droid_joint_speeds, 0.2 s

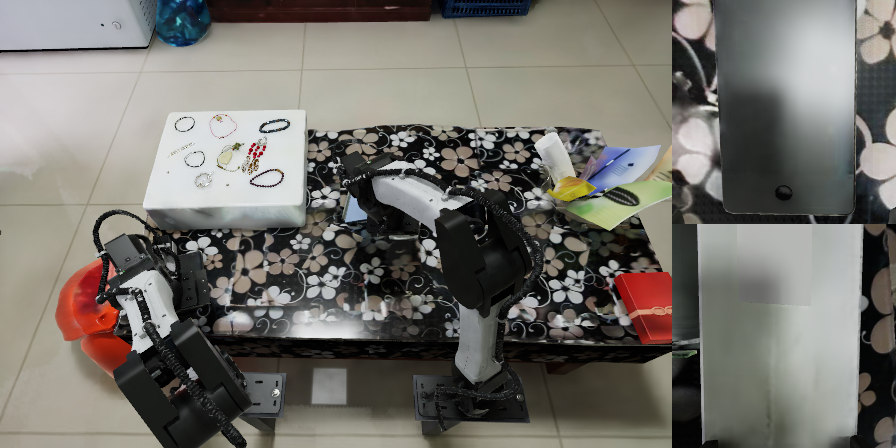R joints 32 109 81 -65 28 40, 330 -117 84, 21 -42 -89, -18 -91 38, 56. L joints 40 63 32 -41 8 23, 180 351 52, 32 9 -94, 27 -96 0, 93. Camera -146 3 852, 54 3 -84, 2 -100 -2

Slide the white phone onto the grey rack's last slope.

[0.03, 0.08, 0.01, 0.03, -0.02, 0.05, 0.83, 0.00, 0.00, 0.00, 0.00, 0.00, 0.00, 0.00]
